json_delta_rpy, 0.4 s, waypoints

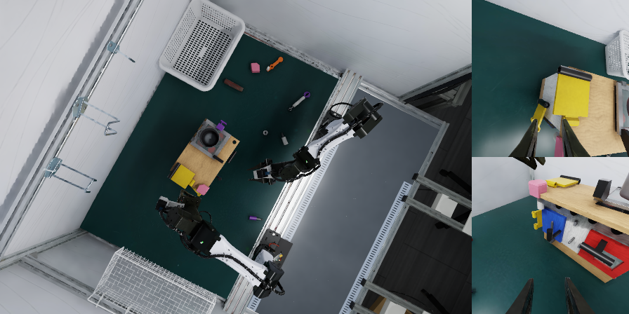R 223 29 156, 75 56 -35, 60 -80 1, 36. L 416 217 242, 58 -28 -77, 3 -93 36, 29. Camera 286 43 1378, 2 -4 -100, -89 -46 0

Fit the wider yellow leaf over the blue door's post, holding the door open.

{"right": {"position": {"x": 0.1, "y": 0.0, "z": 0.0}}, "left": {"position": {"x": -4.8, "y": 12.3, "z": 14.0}, "rotation": {"roll": -33.0, "pitch": -6.0, "yaw": 3.1}}}
